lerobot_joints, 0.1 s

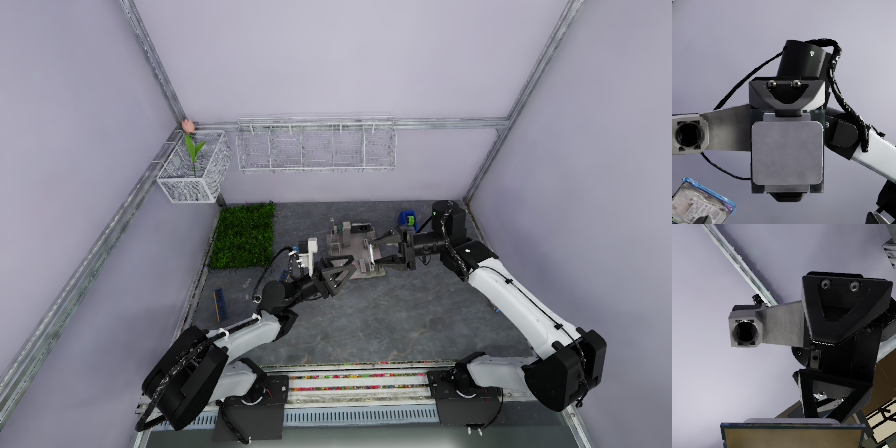R joints 22 76 68 -15 -71 106, 240 -34 350, -8 99 -13, -60 -15 -79, 51. L joints -36 73 25 76 33 -57, 223 29 323, 28 -88 38, -79 1 61, 65. Camera -110 73 889, 63 -2 -77, -3 -100 0
{"right_j1.pos": 22.3, "right_j2.pos": 75.7, "right_j3.pos": 68.3, "right_j4.pos": -14.9, "right_j5.pos": -70.7, "right_j6.pos": 106.5, "right_grip.pos": 55, "left_j1.pos": -36.0, "left_j2.pos": 73.4, "left_j3.pos": 24.6, "left_j4.pos": 75.9, "left_j5.pos": 33.1, "left_j6.pos": -56.7, "left_grip.pos": 70}

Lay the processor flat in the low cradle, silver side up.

{"right_j1.pos": 22.3, "right_j2.pos": 75.5, "right_j3.pos": 68.1, "right_j4.pos": -14.8, "right_j5.pos": -70.3, "right_j6.pos": 106.7, "right_grip.pos": 9, "left_j1.pos": -36.2, "left_j2.pos": 73.7, "left_j3.pos": 25.1, "left_j4.pos": 75.4, "left_j5.pos": 32.7, "left_j6.pos": -56.4, "left_grip.pos": 71}
